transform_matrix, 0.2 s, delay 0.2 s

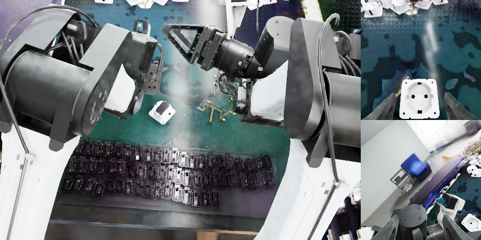R 441 -81 228, 52 85 -1, 63 -40 -67, 61. L 510 -26 32, 77 -15 -62, -20 -98 -1, 66. Camera -1 8 699, 48 -16 -86, -8 -99 13
right matrix: 0.573 0.630 0.524 0.441 -0.340 -0.399 0.852 -0.081 0.745 -0.666 -0.014 0.228; gripper: 0.061
left matrix: 0.609 -0.201 0.767 0.510 -0.132 -0.980 -0.152 -0.026 0.782 -0.008 -0.623 0.032; gripper: 0.066

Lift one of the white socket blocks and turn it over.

right matrix: 0.572 0.631 0.524 0.441 -0.340 -0.399 0.852 -0.081 0.746 -0.665 -0.014 0.229; gripper: 0.060
left matrix: 0.608 -0.203 0.767 0.510 -0.131 -0.979 -0.155 -0.026 0.783 -0.007 -0.622 0.032; gripper: 0.038
